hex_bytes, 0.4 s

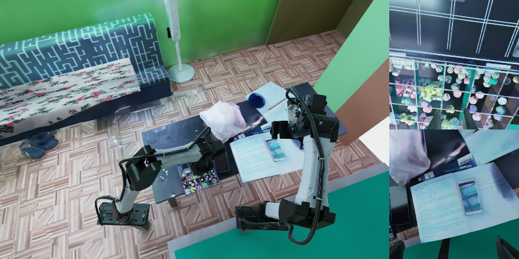R 341 683 410, 0 88 47, 100 0 -1, 92. L 19 951 341, -2 100 -1, 89 2 45, 20. Camera 993, -1 85 52, 100 1 0

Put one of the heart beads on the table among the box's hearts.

8008008008008008000008218576747178197EAC52
